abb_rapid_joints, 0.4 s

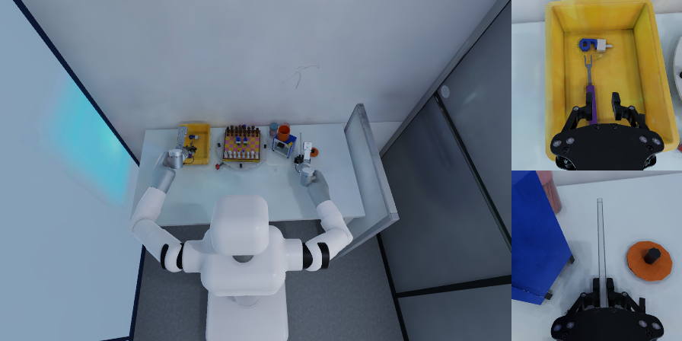R joints 30 35 -39 -74 59 24 -25, 629 -306 17, 82 -5 -57, -7 -100 0, 9. L joints -45 42 42 -78 -72 46 24, 636 315 95, 72 -2 -70, -3 -100 0, 25. Camera -175 -29 1339, 47 -1 -88, 0 -100 1
T_ROB_R: MoveAbsJ [30.5,34.8,-38.7,-73.6,58.7,23.7,-25.0], vmax, fine, tool0;
T_ROB_R: g_MoveTo 9.4;
T_ROB_L: MoveAbsJ [-45.2,41.9,42.1,-77.6,-71.8,45.7,24.4], vmax, fine, tool0;
T_ROB_L: g_MoveTo 25.4;

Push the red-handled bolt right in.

T_ROB_R: MoveAbsJ [29.2,36.3,-38.0,-76.5,59.8,24.4,-26.0], vmax, fine, tool0;
T_ROB_R: g_MoveTo 0.0;
T_ROB_L: MoveAbsJ [-41.0,48.6,42.7,-89.5,-71.1,44.5,17.7], vmax, fine, tool0;
T_ROB_L: g_MoveTo 26.2;
